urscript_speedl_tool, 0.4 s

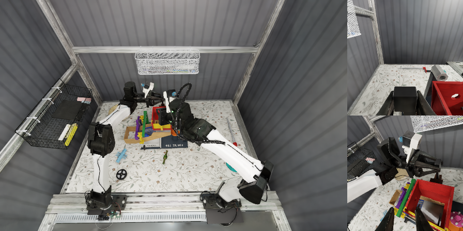R -65 507 440, -58 35 74, 81 35 47, 28. L -75 596 615, 100 2 2, 2 1 -100, 27. Camera 894, -1 78 63, 100 1 0

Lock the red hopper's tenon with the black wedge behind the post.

speedl(in_tool([0.000, 0.000, 0.000, 0.00, 0.00, 0.00]), a=5) # right
rq_move(175) # right
speedl(in_tool([0.000, 0.000, -0.002, 0.00, 0.00, 0.00]), a=5) # left
rq_move(255) # left
